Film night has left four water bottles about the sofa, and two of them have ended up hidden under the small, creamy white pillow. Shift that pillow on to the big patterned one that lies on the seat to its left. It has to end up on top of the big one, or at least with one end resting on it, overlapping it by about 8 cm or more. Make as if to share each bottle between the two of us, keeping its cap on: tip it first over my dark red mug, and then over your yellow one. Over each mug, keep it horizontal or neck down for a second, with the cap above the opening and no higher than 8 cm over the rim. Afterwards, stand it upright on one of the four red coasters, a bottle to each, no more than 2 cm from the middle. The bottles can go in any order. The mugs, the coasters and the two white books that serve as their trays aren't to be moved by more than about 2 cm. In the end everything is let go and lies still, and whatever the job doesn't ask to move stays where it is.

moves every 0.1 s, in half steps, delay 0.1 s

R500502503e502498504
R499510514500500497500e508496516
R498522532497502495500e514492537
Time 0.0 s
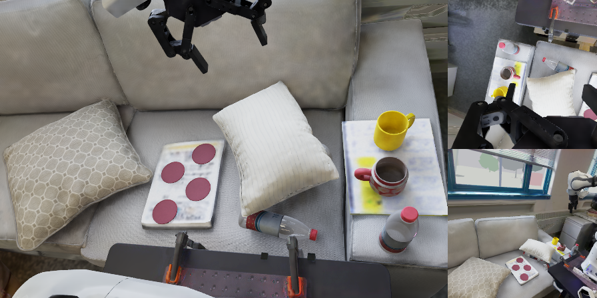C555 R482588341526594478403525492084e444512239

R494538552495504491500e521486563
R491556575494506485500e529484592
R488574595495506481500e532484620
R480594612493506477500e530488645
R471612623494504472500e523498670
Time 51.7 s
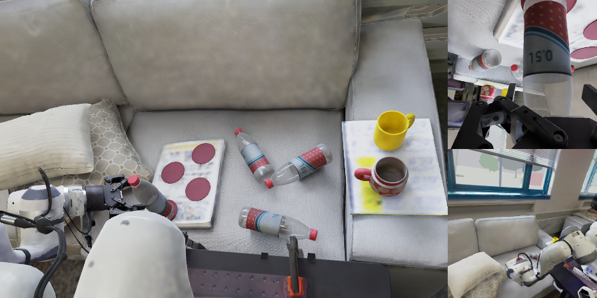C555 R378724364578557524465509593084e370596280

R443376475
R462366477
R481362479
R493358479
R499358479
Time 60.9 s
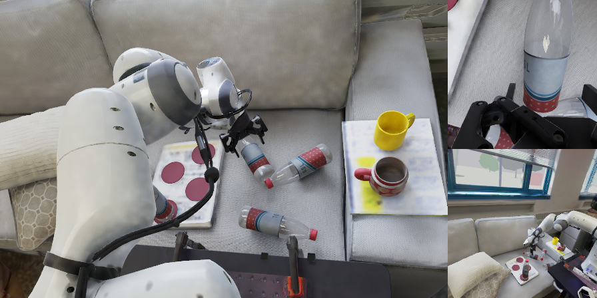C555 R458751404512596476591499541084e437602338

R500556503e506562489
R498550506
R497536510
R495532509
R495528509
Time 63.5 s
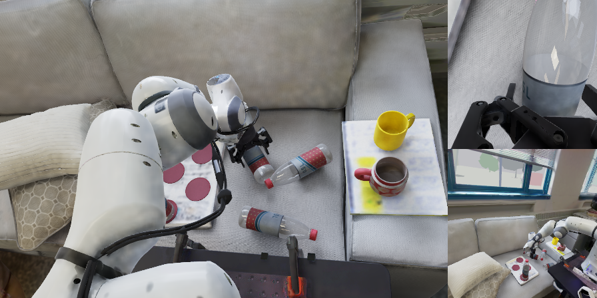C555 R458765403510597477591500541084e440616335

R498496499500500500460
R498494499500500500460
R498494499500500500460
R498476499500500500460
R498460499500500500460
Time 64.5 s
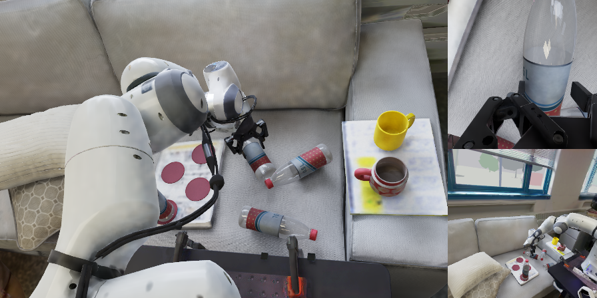C555 R459752406509597478591501541058e438604338

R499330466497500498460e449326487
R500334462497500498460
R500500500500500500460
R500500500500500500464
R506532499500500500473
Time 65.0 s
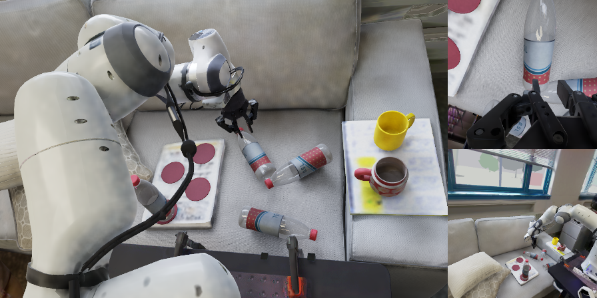C555 R457728408509597478591501542023e433582338

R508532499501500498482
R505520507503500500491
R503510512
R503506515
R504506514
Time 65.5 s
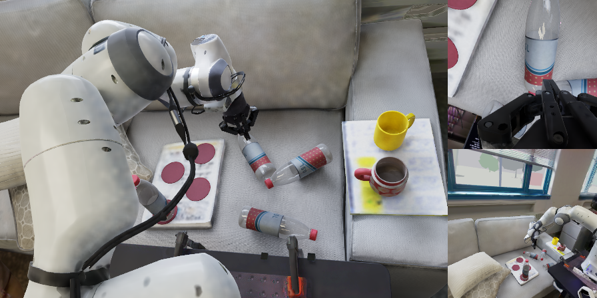C555 R458732406509597476591501542000e433585338

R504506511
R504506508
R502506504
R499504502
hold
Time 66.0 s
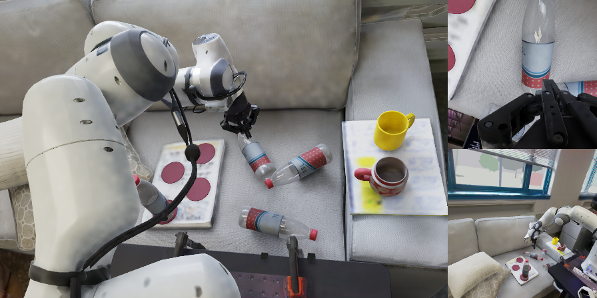C555 R459732408509597478591501542000e433586338

hold
hold
hold
hold
R501498498500500500540
R501498498500500500540
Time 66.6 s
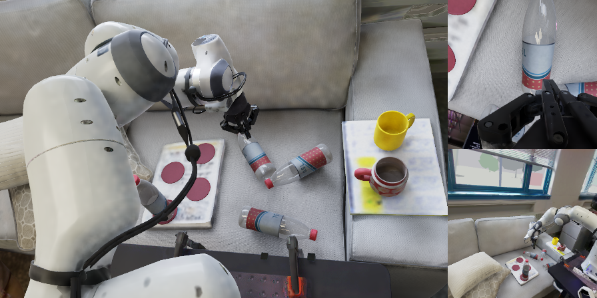C555 R458732408509597478591501542001e433586338

R501498498500500500540
R500498497498500499540
R500498497498500499540
R500498497498500499540
R500498497498500499540
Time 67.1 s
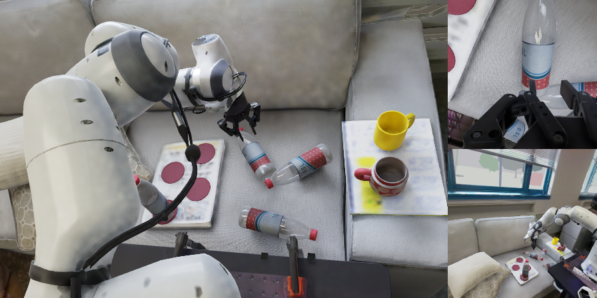C555 R458732408509597478591501542040e433586338

R500498497498500499540
R500498497498500499532
R500498497498500499524
R500498497498500499515
R500498497498500499507
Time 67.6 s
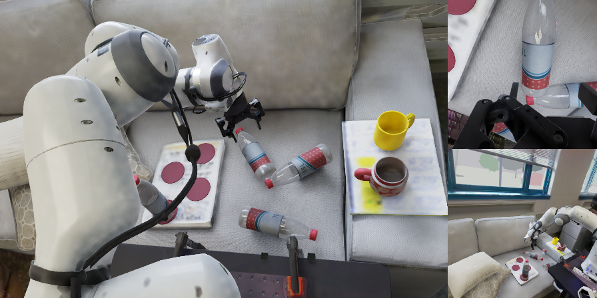C555 R458732408509597478591501542081e433586338

hold
hold
hold
hold
hold
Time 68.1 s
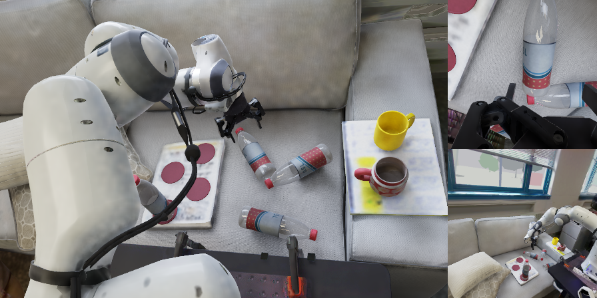C555 R458733408509597478591501542084e433586338

hold
R503498502
R503528502
R502558504
R503568505
R505590504500500497500
R505604507
R505610509
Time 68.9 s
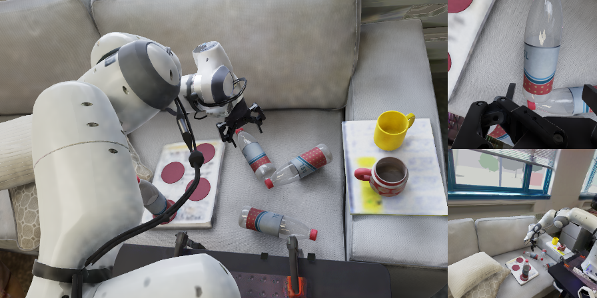C555 R458739407511597477590500543084e433593338

R508612506
R509604505500502500500
R507592503
R505578504
R503564505
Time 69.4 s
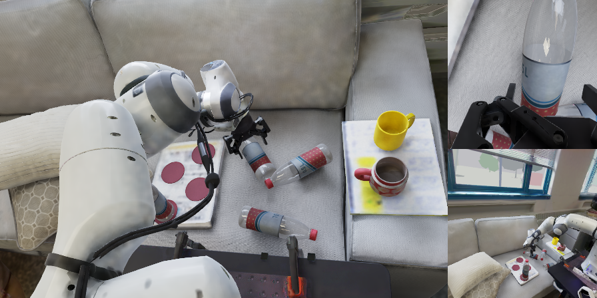C555 R459755405513596475590499544084e436608337

R501548506
R501540506
R499536504
R500534503
R501536498
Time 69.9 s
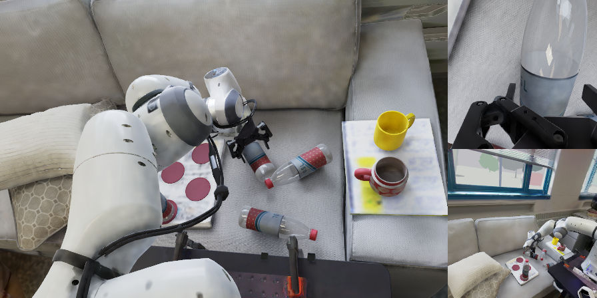C555 R460762405513596476590499544084e438616335

R502536497
R502536497
R501530498
R500524500
R499518502
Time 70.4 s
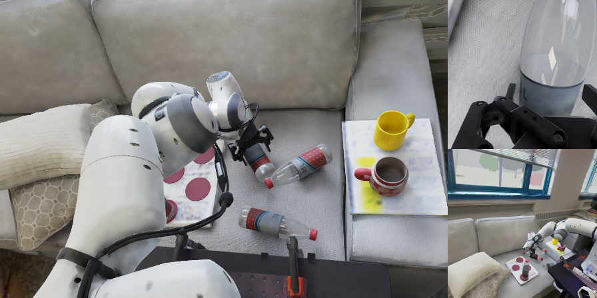C555 R460765405513596476590499544084e440620334

R499514502
R498512499
R498510499
R498506499
hold
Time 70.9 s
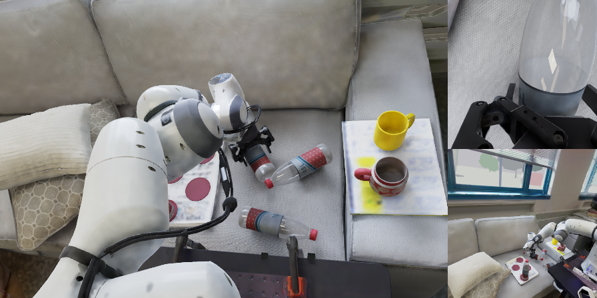C555 R460767405511596476590500543084e441622333

hold
hold
hold
hold
hold
R495494496501500498460
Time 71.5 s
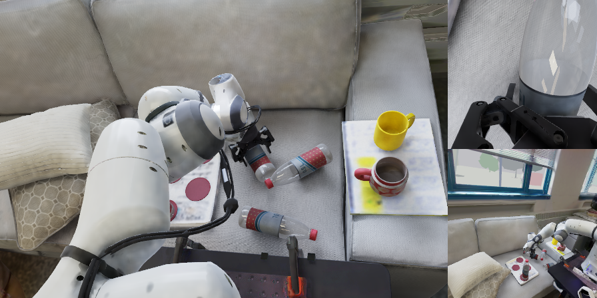C555 R460767405511597476591500542084e441623333

R489490494501500498460
R489490494501500498460
R492488494501500498460
R497486495501500498460
R498486493501500498460
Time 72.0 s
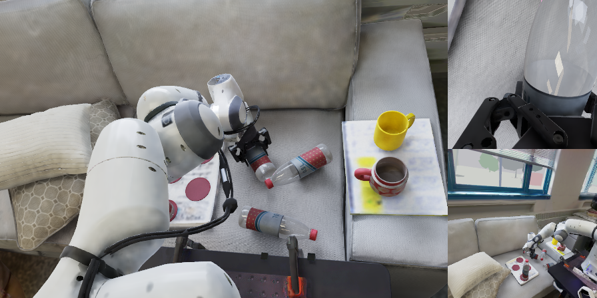C555 R459768405511597477591500543067e441622333

R498470493500500500460
R498456493
R498414493
R497374495
R495342491
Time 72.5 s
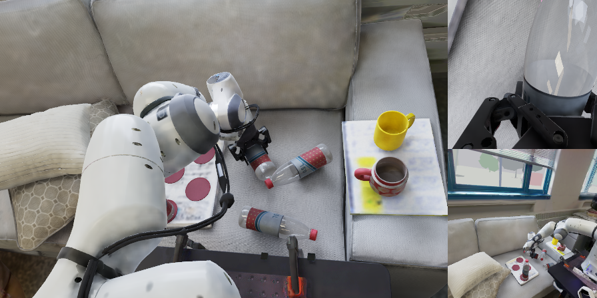C555 R459764406511597477591499542067e439618335

R494322485
R496360476
R501360467
R504360463
R509346463
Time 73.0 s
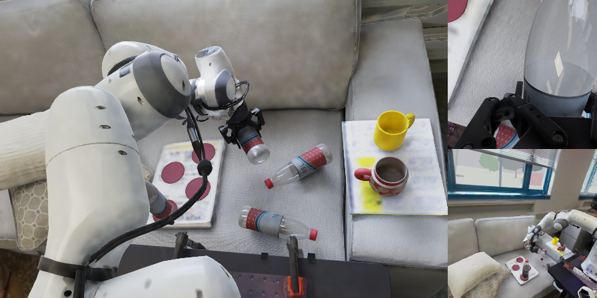C555 R458742408511597477591500541067e434595338

R507332469
R505322471e462336467
R503360467e468372469
R502362466
R499362466
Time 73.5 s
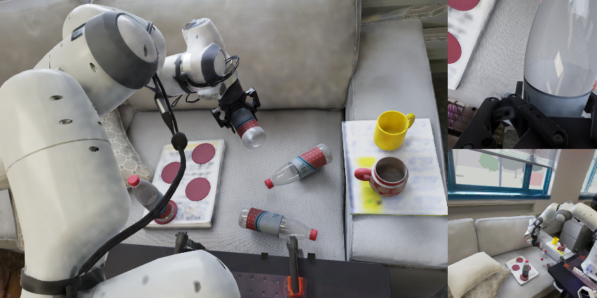C555 R459718408512597478591498542067e430575336

R501348467
R500342472
R500342472
R500382472
R500422472
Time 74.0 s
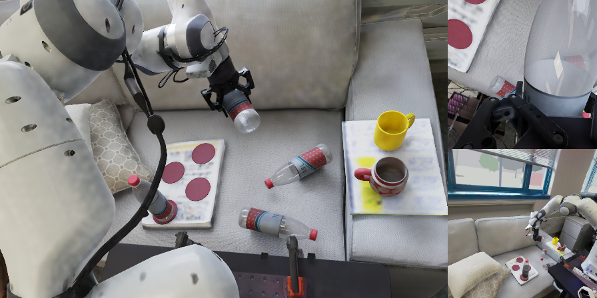C555 R458696408512597477591498541067e428560331

R501458473
R503478474
R505484478
R502480484
R502478491
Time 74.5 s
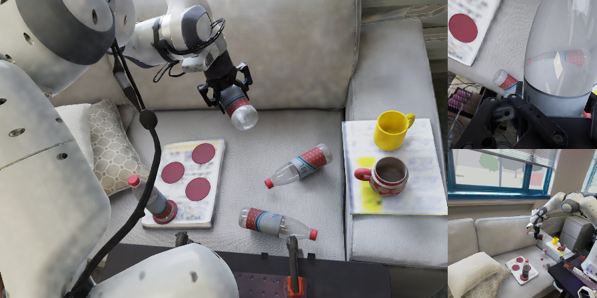C555 R458691405512596476591499542067e428554328

R501480496
R498486499
R497496500
R499502502
R499506504
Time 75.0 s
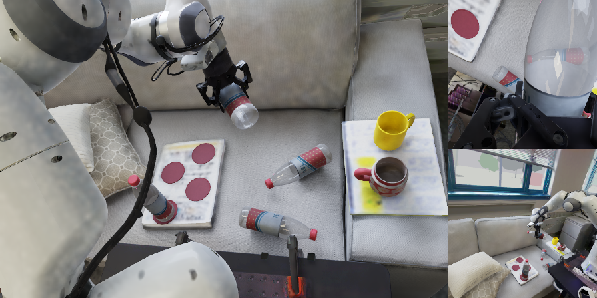C555 R459688404511596476590500543067e428551326

R499508504
R499506507
R498506506
R499506504
R499506504
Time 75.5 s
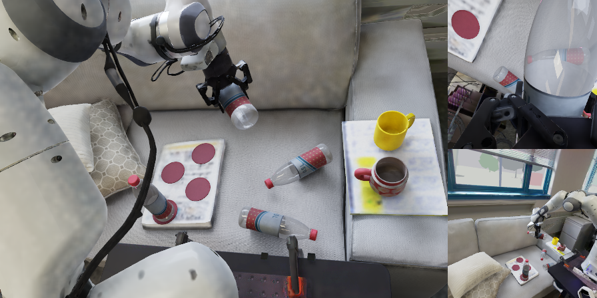C555 R458688404511597477591500543067e428551327

R500506503
R502506504
R520510498498502499490e505510507
R567520480493510502490e526518518
R637536451484522508490e559532532
R710552410476534517490e600548544
R681542422480528515490e591540537
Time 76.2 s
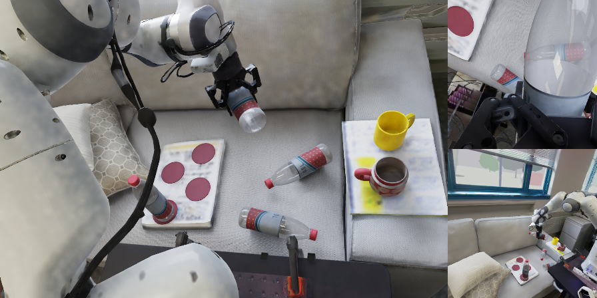C555 R467691400509596473593502537067e431554328

R706548393478534521490e618552538
R714554361476540530490e639562532
R729562317476548540490e666578526
R672550358482538532490e633566517
R666552341488540537490e647572502
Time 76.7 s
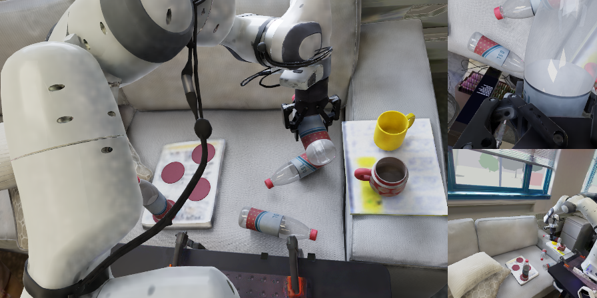C555 R509701373486591461597520512067e453562334

R642550332494542539490e649572486
R630548315498544542490e652576473
R619546313503544541490e652574460
R592538340505538535490e632566457
R555524393504526527490e593550464
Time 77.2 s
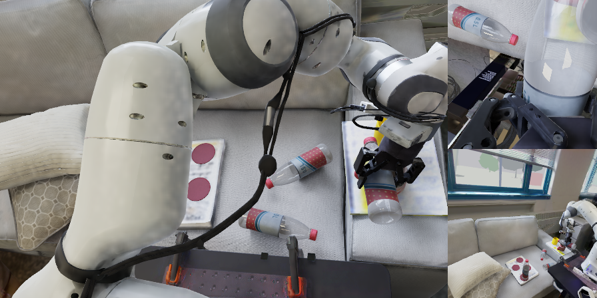C555 R538711338456584469590541485067e480573331

R522510453502512517490e549532480
R497500498500504510490
R488496518498498506490
R486494517496498505490
R488496508495500506490
